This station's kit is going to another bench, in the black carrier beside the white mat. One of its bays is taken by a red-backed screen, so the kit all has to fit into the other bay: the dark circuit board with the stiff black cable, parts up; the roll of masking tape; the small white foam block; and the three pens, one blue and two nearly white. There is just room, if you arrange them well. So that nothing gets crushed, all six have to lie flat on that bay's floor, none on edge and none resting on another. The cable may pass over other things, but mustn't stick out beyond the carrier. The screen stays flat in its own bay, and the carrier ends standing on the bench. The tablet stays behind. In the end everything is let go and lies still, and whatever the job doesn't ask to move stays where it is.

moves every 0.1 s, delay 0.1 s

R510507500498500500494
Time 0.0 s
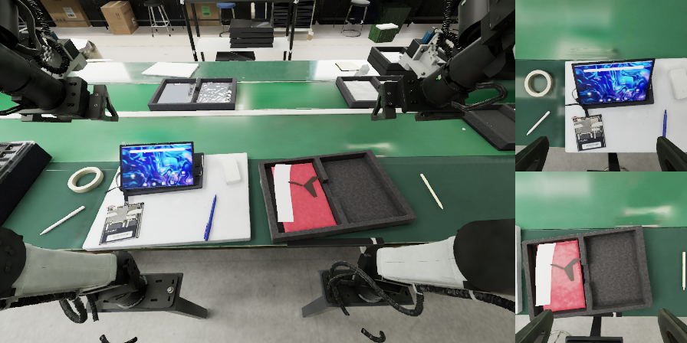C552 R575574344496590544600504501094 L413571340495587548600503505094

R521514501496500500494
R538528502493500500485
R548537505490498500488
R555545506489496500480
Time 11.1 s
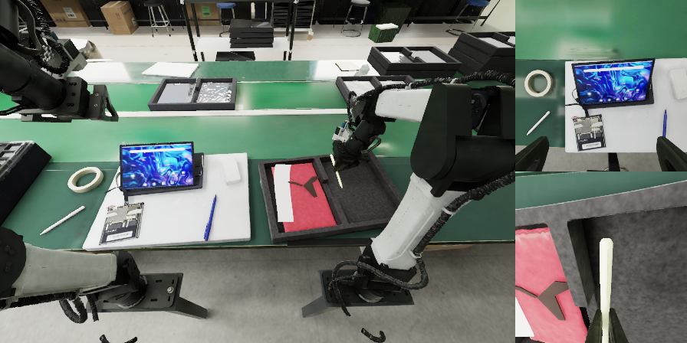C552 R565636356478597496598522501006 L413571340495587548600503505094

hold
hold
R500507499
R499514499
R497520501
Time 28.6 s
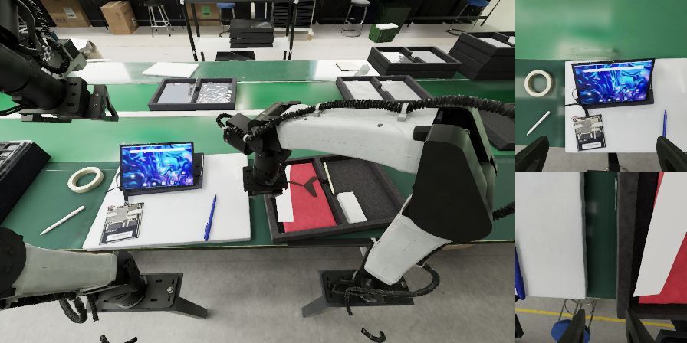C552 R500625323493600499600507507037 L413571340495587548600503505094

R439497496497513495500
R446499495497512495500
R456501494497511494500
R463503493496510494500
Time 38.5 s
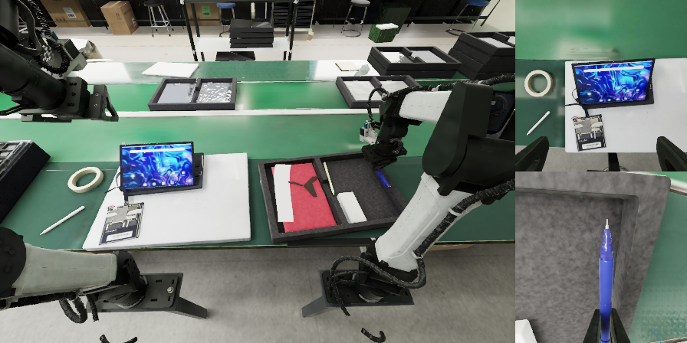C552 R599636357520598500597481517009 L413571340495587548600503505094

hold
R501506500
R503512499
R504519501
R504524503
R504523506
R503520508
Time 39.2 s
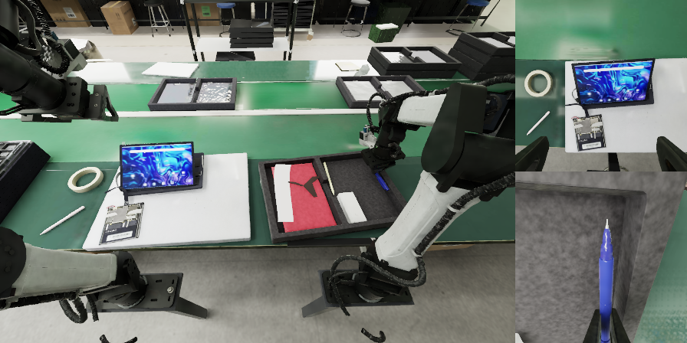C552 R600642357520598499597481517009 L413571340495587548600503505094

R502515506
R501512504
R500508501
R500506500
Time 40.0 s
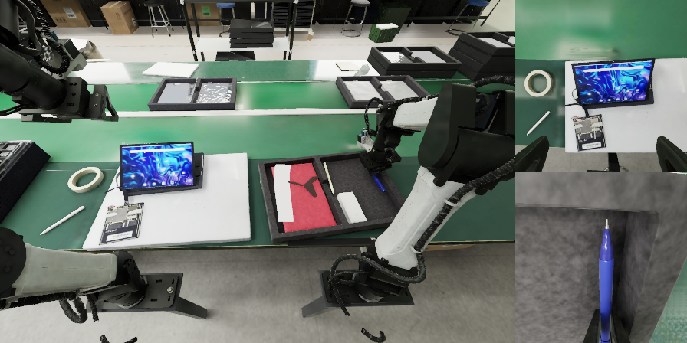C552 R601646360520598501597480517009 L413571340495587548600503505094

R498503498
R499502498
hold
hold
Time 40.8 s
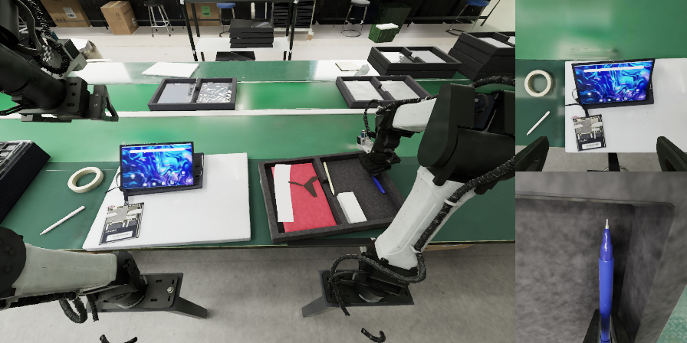C552 R601647359520598500597481517009 L413571340495587548600503505093

R497486500500500500505 L468533510491500500484
R494473500 L459546516488502499487
R486449498502500501500 L452555520487504499480
R479425495503501503500 L450558522487505499486
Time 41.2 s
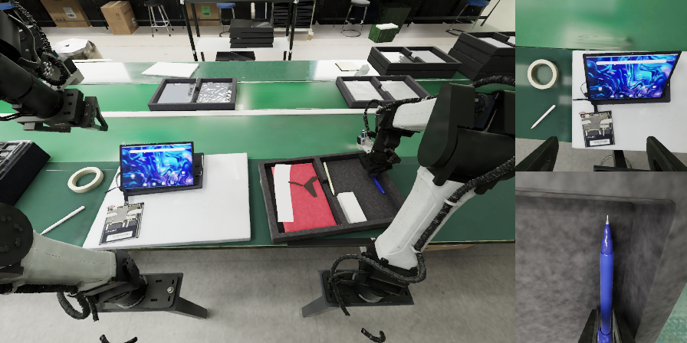C552 R601646359519598499597481517014 L402581342494593537600503509074

R464412483509502509517 L449559523487506499479
R450410471512504514517 L448559523487506499485
R439419456513505520524 L448558521487506500483
R434429450512505524515 L446554521488505501490
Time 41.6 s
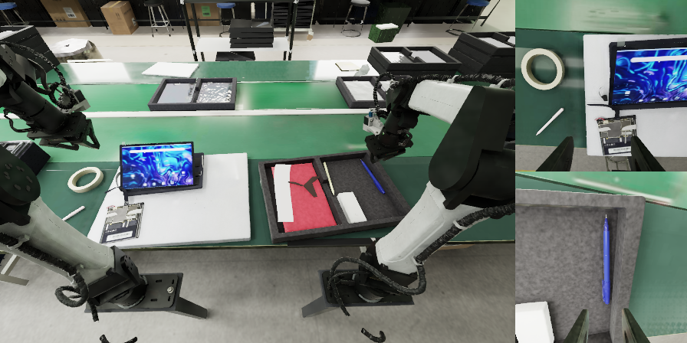C552 R592619356513598513598485514038 L384605348500598517600499506045

R434442448509504526518 L448547519490505503493
R435449449507504527511 L451544516490504503500
R440456454506504525510 L459541510490504503500
R444460458505504523500 L465538507491503502500
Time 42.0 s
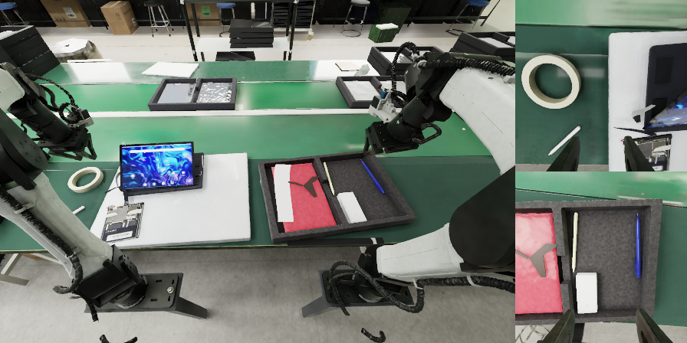C552 R576601344494596526599504511057 L369621355500600508600500504039

R452465463505503520500 L475535503493503502500
R458469468504503518500 L482532501494502502500
R467473474504503515500 L488526499496502502500
R472476479503502513500 L491523498497501501500
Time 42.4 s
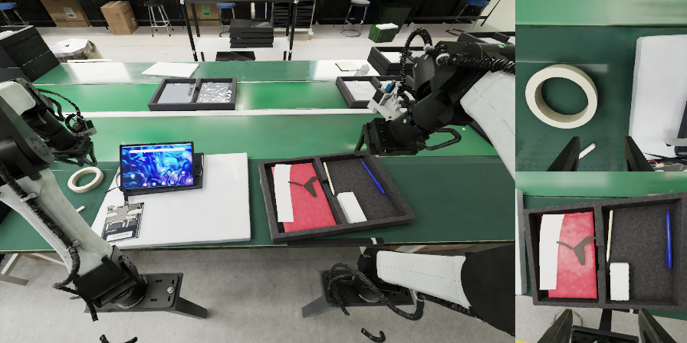C552 R566594336482594530598516509059 L364629357499600503600501503039

R479481484503502509500 L494519496497501500500
R484484489502501507500 L497516494496501499500
R488485491503500505500 L498514492495501499500
R490486493503500505500 L499513492495501499500
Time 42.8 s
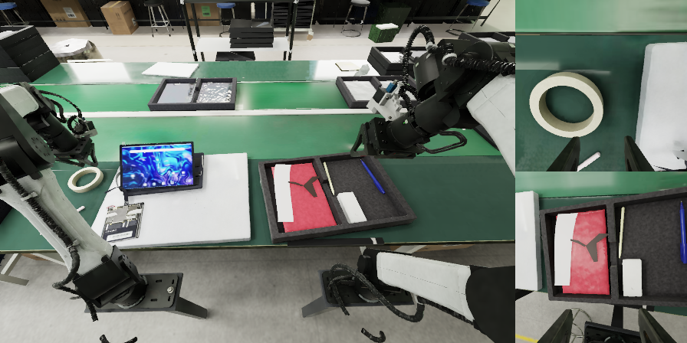C552 R562592333477593530597522507059 L362631358497600505600503502039

R490486493503500504500 L499512491495501499500
R491486493503500504500 L500513491495501498500
R492488494503500503500 L500511492496500498500
R495491496502500502500 L500507494497500499500
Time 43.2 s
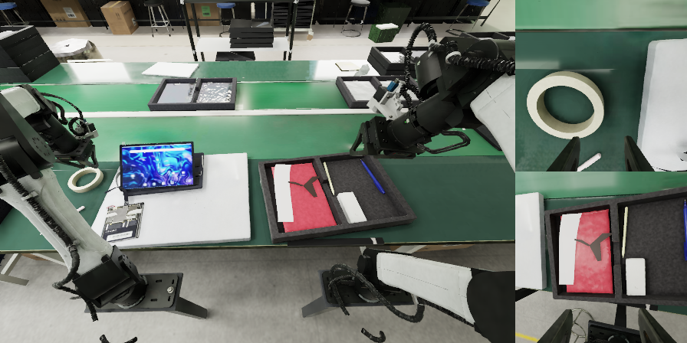C552 R560590332475591532597524507059 L362634357498600502600502502039

R497497498 L501502496
hold
hold
hold
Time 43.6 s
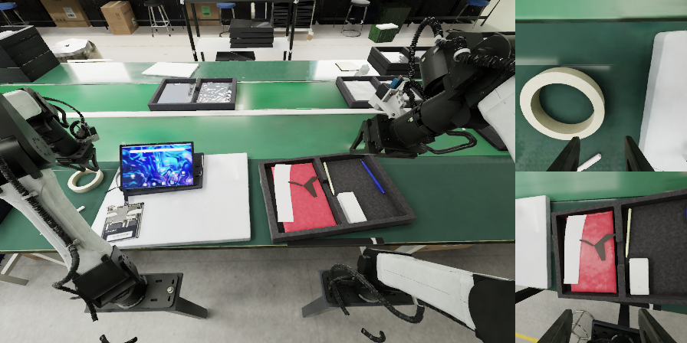C552 R559589331474591533596525508059 L362635356498600501600502502039

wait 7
L499504500
L497510500
L496516500
L495520503
L494523504
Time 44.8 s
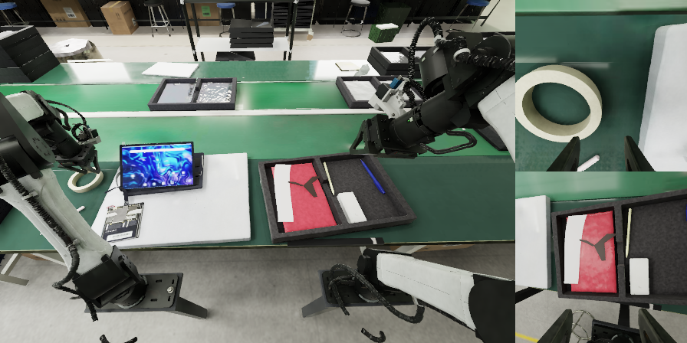C552 R559589331474591533596525508059 L363638355499600499600501501039

L493525505
L493525505
L494524504
L494520504
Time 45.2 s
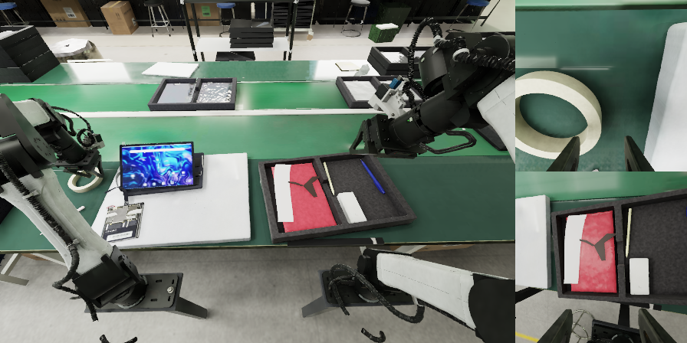C552 R559589331474591532596525508059 L363643355499600499600501501039

L494517504
L493513504
L494510504
L495509503
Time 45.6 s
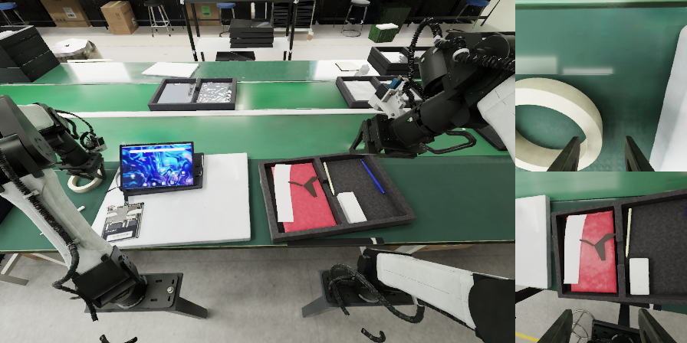C552 R559589331474591532596525508059 L362646355499600500600501501039

L495508502
L495508502
L496508502
L496507501
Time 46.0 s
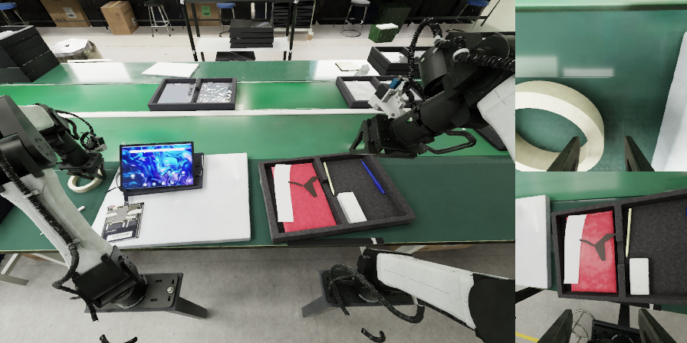C552 R559589331474591532596525508059 L362647355498600500600502501039

L497503501
L498500501
hold
hold
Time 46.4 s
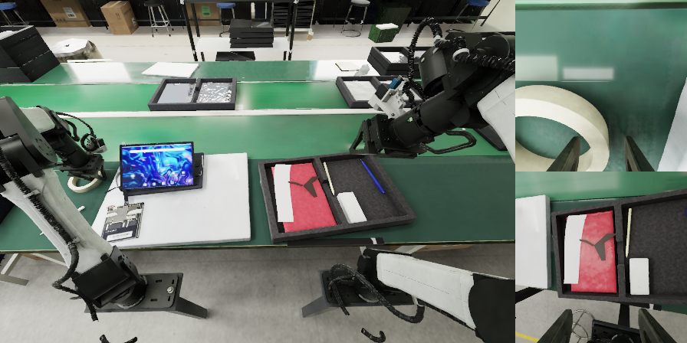C552 R559589331474591532596525508059 L361648356498600501600502502039

hold
L500499500500500500470
L500499500500500500470
L500499500500500500485
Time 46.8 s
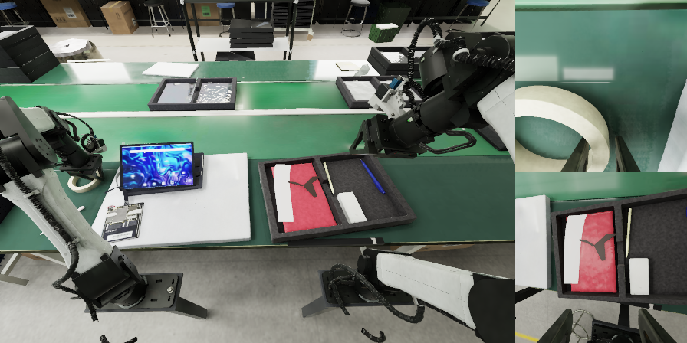C552 R559589331474591532596525508059 L361648356497600500600503502014

L501499500500500499495
L501500500500500499495
L501500500500500500495
L501486500
L502472499
L509448495
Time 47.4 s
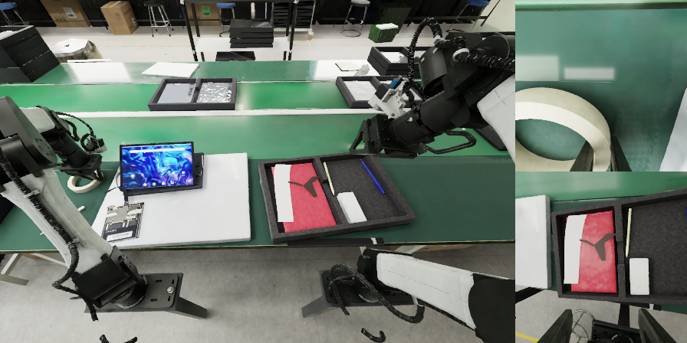C552 R559589331474591532596525508059 L361647355498600500600502501014

L516425491
L534414480
L549408471
L569421463
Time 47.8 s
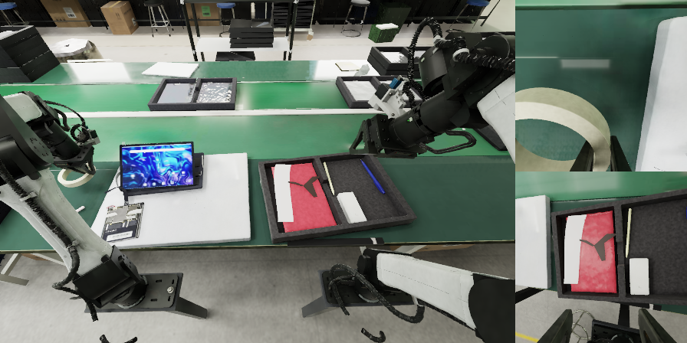C552 R559589331474591533596525508059 L364633353497600501600503501014

L582441456
L588458457496498497490
L587465461496497497490
L587469469498496498490
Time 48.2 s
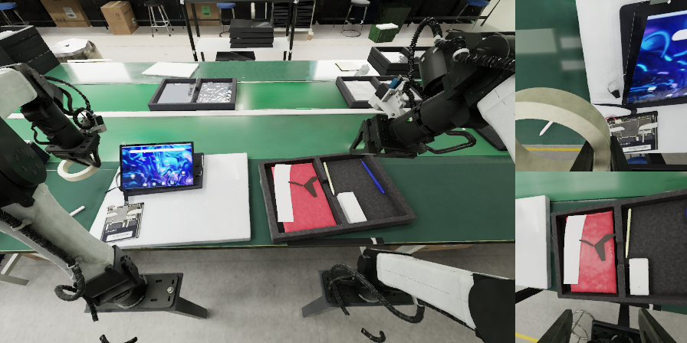C552 R560589331474591533597525508059 L391613343497600502600503497014

L589471472499495499490
L590474477499494499490
L589477480498492499490
L587482482498491499490
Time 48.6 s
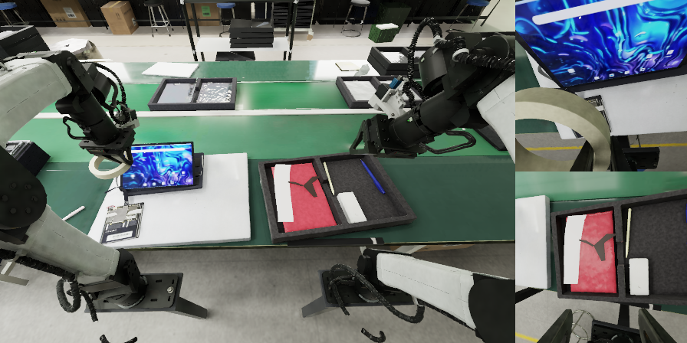C552 R560589331474591533596525507059 L417607340498600502600502493014

L585484484498489499490
L583489493500489499490
L582495502501488499490
L579512511499489500490
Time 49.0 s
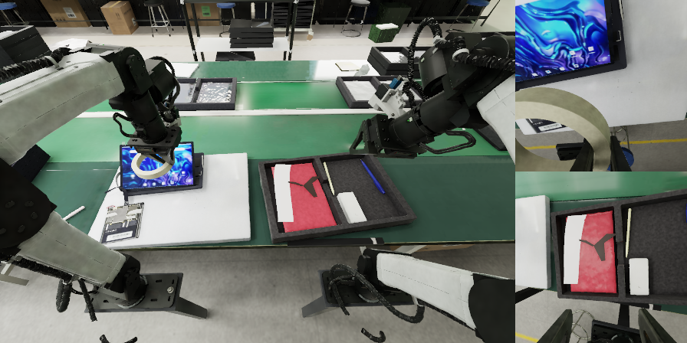C552 R560589331474591533596525507059 L450604338499600501600501492014

L576524518499489500490
L569528525502490499490
L565529530504491497490
L557525529506492496490
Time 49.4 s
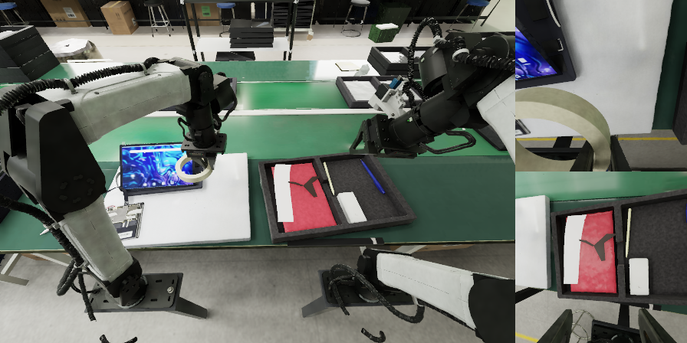C552 R560589331474591533596525507059 L470615342495600495600504496014

L552523527506494496490
L540523520505495496490
L532523516504496496490
L521519510504497496490
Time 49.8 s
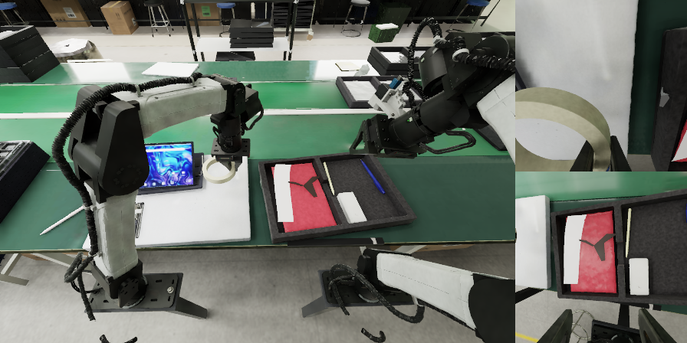C552 R560589331474591533596525507059 L483625349496600497600504499014

L516515508504498496490
L512508504503498497490
L509505500502499498490
L508503498
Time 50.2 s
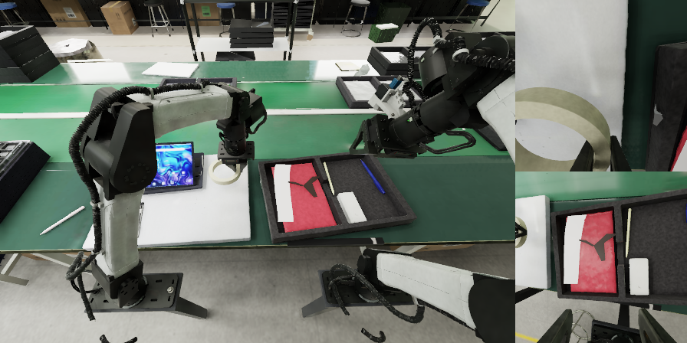C552 R560589331474591533597525507059 L486630352498600499600502501014

L507502497
L506501497
L506501497
L505501497
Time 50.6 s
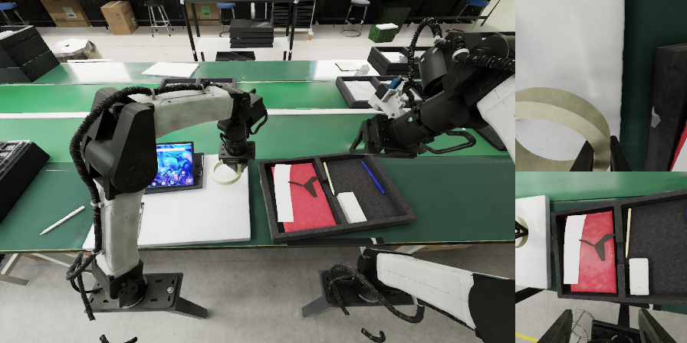C552 R560589331474591533597525507059 L487630352498600500600502501014

L503500498
hold
hold
hold
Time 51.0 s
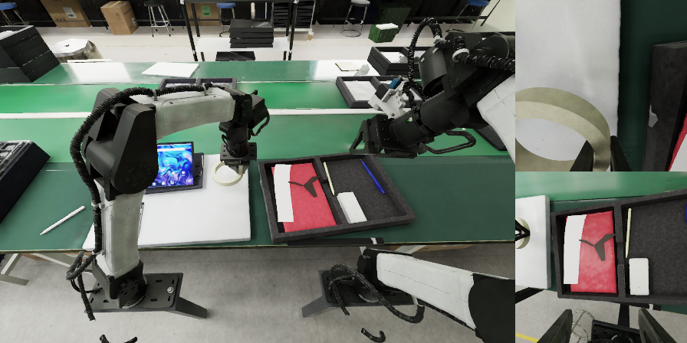C552 R560589331474591533597525507059 L488630351499600500600501501015

L501505502
L501512503
L501519503
L501524503
L501523503
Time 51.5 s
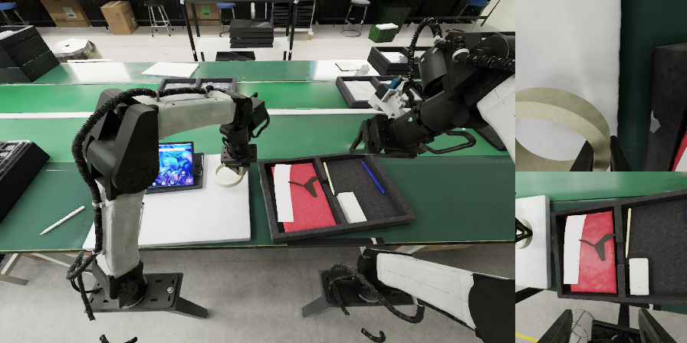C552 R560589331474591533597525507059 L488634351499600500600501501015

L501520503
L501515503
L501512503
L501508502
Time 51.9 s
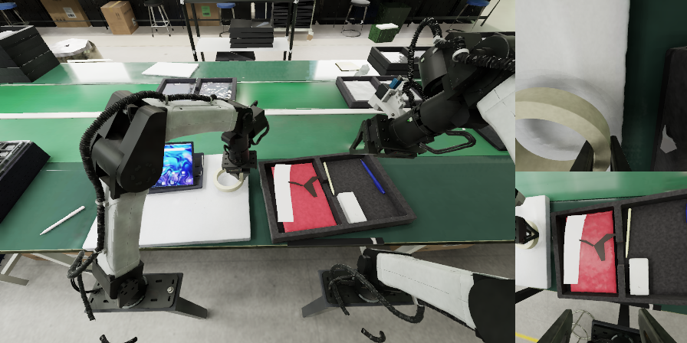C552 R560589331474591533597525507059 L488640351498600500600502501015

L500505502
L499504501
L499503501
L499503500
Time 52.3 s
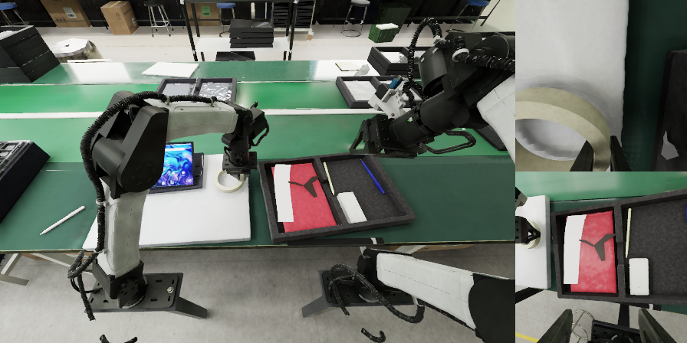C552 R560589331474591533597525507059 L488641352499600501600501501015

hold
L499502500
hold
hold
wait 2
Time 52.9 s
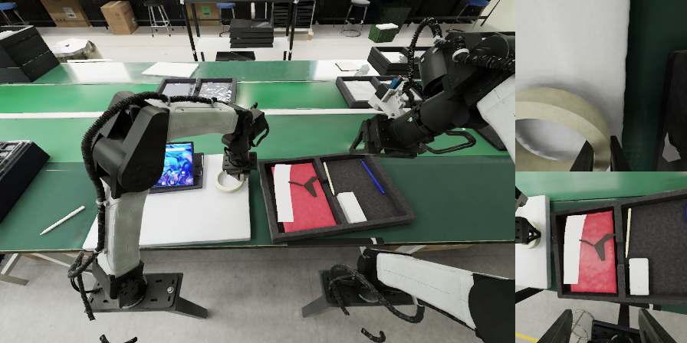C552 R560589331474591533597525507059 L488641352499600500600501501015

hold
hold
L500500500500500500514
L500500500500500500508
L500500500500500500506
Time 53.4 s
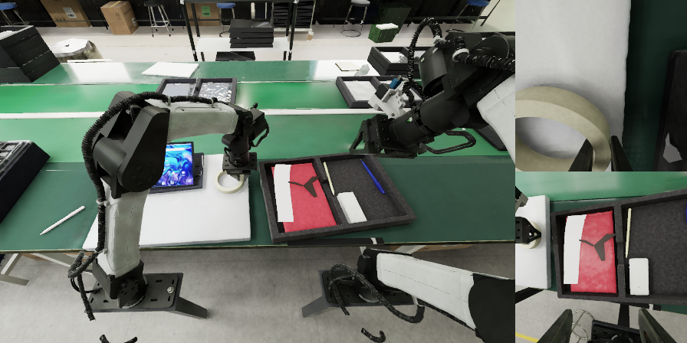C552 R560589331474591533597525507059 L488641352499600500600501501020

hold
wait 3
L503487500
L506474500
L496455494500502500500
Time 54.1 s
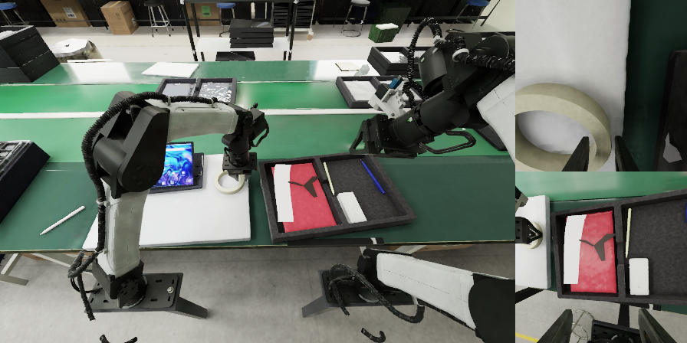C552 R560589331474591533597525507059 L488640352499600501600501501023

L484442485499504500500
L456447468498508502500
L435449461500512501500
L417460457500514501500
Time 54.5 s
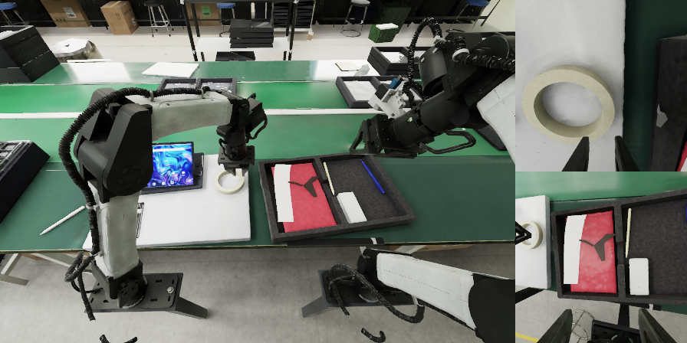C552 R560589331474591533597525507059 L481629346499600501600501496023

L413470461499515501500
L416480465500517501504
L418485466500519501500
L418490468500521500505
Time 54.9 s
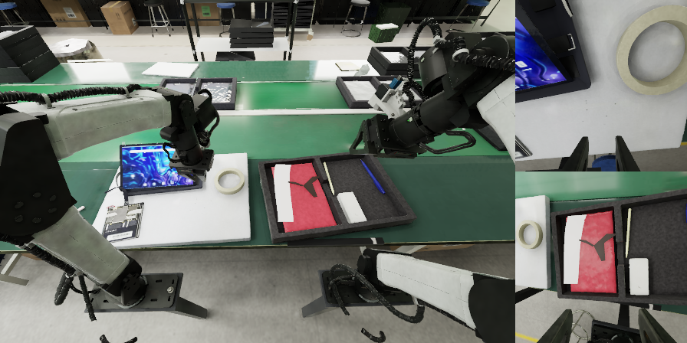C552 R560589331474591533597525507059 L452623335498600500599502488026

L418492471500522500500
L419496472500523501500
L421498472499525501500
L422499473500526501500
